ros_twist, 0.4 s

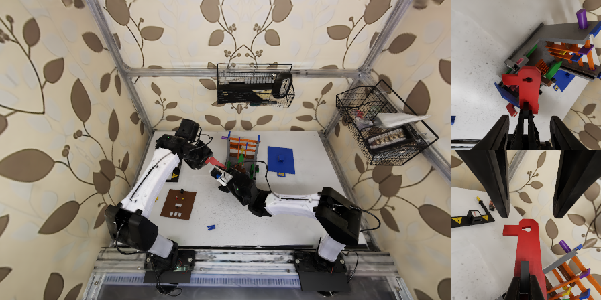R 317 101 207, 81 56 -19, 56 -63 54, 7. L 336 155 259, 39 -38 -84, 56 -63 54, 44. Camera -127 70 889, 63 1 -78, 1 -100 -1

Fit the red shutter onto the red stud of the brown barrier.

right_twist: {linear: {x: 0.005, y: 0.006, z: 0.000}, angular: {x: 0.00, y: 0.00, z: 0.02}}
right_gripper: {position: 0.000}
left_twist: {linear: {x: 0.009, y: 0.003, z: -0.013}, angular: {x: 0.01, y: 0.00, z: 0.01}}
left_gripper: {position: 0.045}
